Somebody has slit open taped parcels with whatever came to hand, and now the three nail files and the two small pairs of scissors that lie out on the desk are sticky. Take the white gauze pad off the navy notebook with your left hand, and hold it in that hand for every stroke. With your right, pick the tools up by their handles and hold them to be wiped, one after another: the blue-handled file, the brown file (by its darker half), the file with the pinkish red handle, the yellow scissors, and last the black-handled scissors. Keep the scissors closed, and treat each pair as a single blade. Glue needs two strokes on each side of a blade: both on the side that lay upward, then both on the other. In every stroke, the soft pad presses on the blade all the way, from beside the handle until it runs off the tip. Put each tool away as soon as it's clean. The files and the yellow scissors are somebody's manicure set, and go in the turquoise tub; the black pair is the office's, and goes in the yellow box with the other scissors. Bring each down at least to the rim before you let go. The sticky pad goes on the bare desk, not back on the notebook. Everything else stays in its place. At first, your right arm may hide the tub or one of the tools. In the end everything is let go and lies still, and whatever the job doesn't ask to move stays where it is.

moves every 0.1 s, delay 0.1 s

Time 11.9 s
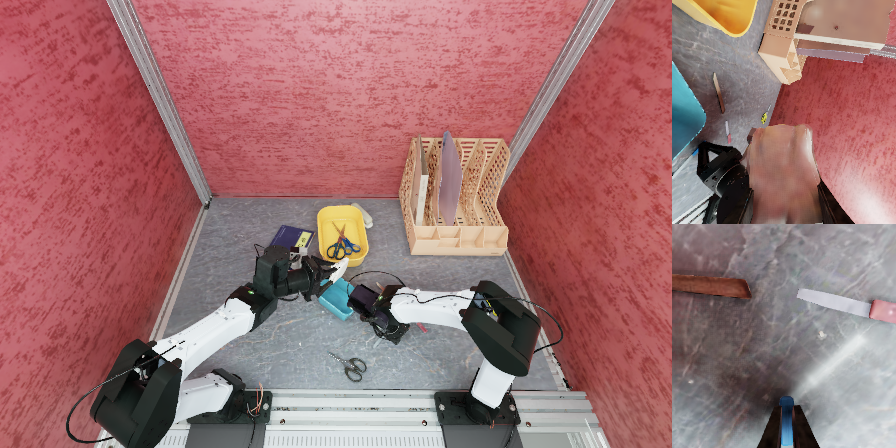C549 R543712337523594523574499433006 L505664354585531542519407530038

L500499502
R498500501
R498500501
hold
R498500501
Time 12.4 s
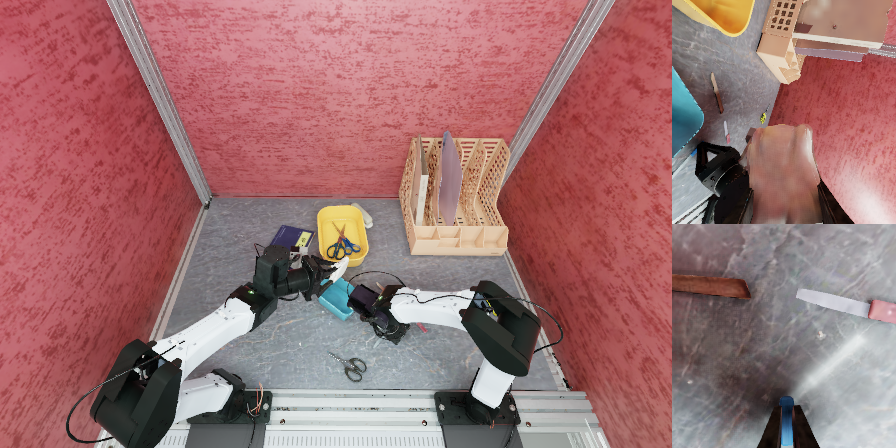C549 R543712337523594523574499433006 L505663354585531542519406529038

hold
R498500501
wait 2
R499500501500500500527
R499500501500500501527
R499500501500500500519
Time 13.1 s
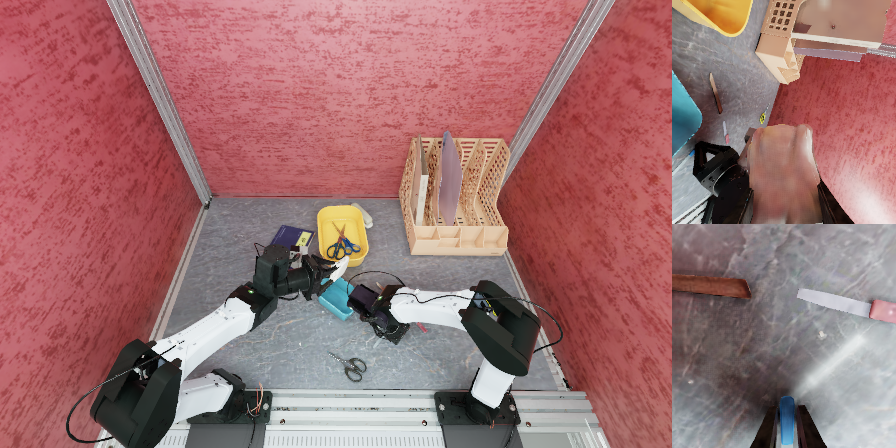C549 R543712337523594523574499433022 L505663354585530542519406529038

hold
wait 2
R500488499494500506500
R500477498487500512500
R501466497482500517500
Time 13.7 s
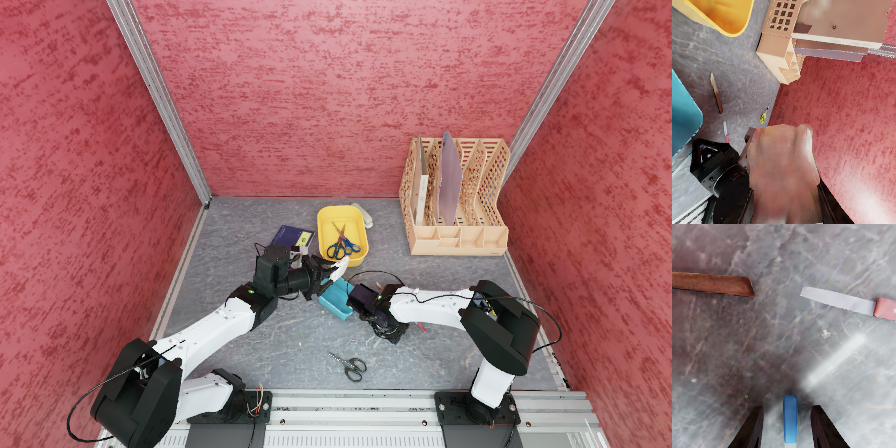C549 R543711337520596520573498432032 L505663354585531542519406529038

R502458496480499520500
R500468491482474513500
R500483487485450505500
R499494485489431500500
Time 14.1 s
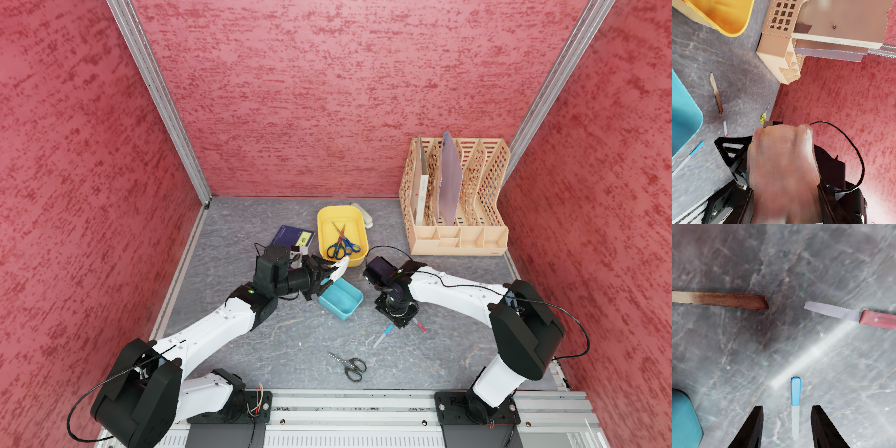C549 R544702340505600507581500441032 L505663354585531542519406529038

R499496488492423499500
R499496492495420499500
R499496494496418499500
R498496496496417500500
